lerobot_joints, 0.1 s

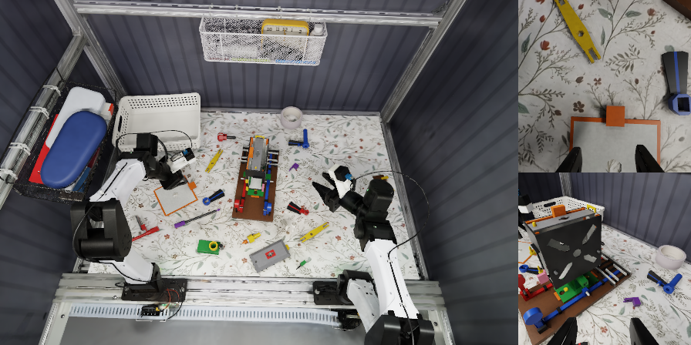R joints -7 52 31 -1 -47 -19, 296 -210 222, 71 66 -25, 69 -72 3, 42. L joints 3 97 68 -45 21 57, 366 256 92, 29 -37 -88, -83 -56 -4, 43. Camera -100 -15 981, 48 -1 -88, 2 -100 2
{"right_j1.pos": -6.6, "right_j2.pos": 51.8, "right_j3.pos": 31.0, "right_j4.pos": -1.1, "right_j5.pos": -46.8, "right_j6.pos": -18.7, "right_grip.pos": 46, "left_j1.pos": 2.5, "left_j2.pos": 97.0, "left_j3.pos": 68.3, "left_j4.pos": -44.7, "left_j5.pos": 21.5, "left_j6.pos": 56.7, "left_grip.pos": 47}

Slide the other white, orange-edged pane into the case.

{"right_j1.pos": -11.7, "right_j2.pos": 44.9, "right_j3.pos": 25.4, "right_j4.pos": -2.0, "right_j5.pos": -44.9, "right_j6.pos": -16.2, "right_grip.pos": 46, "left_j1.pos": 1.4, "left_j2.pos": 100.6, "left_j3.pos": 68.3, "left_j4.pos": -46.0, "left_j5.pos": 20.0, "left_j6.pos": 58.5, "left_grip.pos": 46}
